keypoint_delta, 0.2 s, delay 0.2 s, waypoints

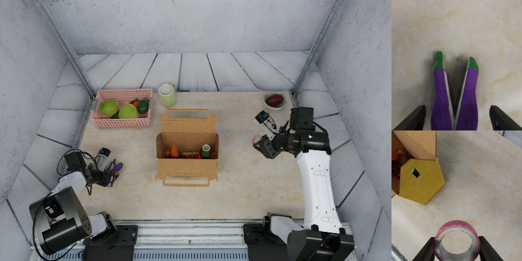R 220 692 407, -41 78 48, 76 0 65, 47. L -394 914 387, 19 85 49, 95 -3 -32, 74. Camera 950, -1 83 55, 100 2 0

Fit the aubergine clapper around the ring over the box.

R500500500534500529467500472 L500505498435504519551499478
